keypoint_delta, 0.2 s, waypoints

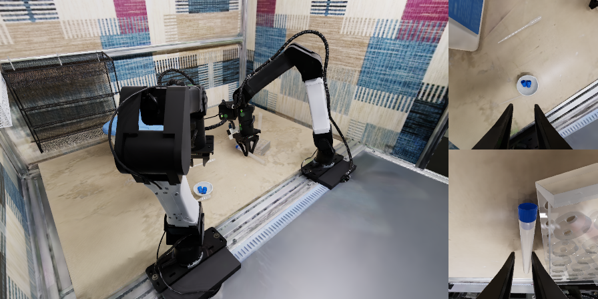R 99 544 821, 12 98 -16, 78 0 63, 27. L -82 434 596, -1 96 26, 100 1 0, 33. Camera 564, 0 54 84, 100 0 0

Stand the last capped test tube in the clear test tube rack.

R502507500499499495505499502 L500500500504500500495500500
